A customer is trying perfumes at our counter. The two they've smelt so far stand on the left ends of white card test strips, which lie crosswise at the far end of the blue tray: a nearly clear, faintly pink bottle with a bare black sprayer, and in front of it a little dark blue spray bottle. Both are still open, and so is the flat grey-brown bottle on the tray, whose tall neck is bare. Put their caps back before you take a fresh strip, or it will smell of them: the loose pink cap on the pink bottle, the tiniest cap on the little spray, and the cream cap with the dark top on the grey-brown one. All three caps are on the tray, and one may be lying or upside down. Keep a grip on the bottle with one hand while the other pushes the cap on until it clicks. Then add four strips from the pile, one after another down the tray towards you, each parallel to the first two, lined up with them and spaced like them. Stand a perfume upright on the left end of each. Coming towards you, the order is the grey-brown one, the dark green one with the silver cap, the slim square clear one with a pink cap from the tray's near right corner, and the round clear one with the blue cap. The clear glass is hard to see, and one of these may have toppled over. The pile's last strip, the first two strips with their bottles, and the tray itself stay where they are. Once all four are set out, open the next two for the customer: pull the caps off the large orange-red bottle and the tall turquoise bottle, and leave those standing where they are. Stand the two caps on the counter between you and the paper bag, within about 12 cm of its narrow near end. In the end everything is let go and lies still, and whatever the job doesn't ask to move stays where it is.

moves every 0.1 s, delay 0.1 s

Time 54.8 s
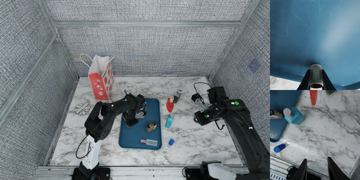C551 R584675338486594531591500542036 L490720350483598491549500413020

L510466501508492487490
L515470505513489481490
L517476505516486477490
L518482506517484475490
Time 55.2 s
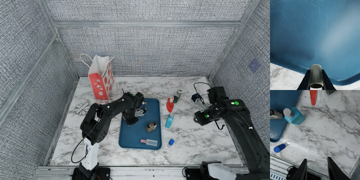C551 R584675338486594531591500542036 L490715350490599495553501415020

L519484508518484474490
L521482510520484474490
L523480512522484474490
L525478513523484474490
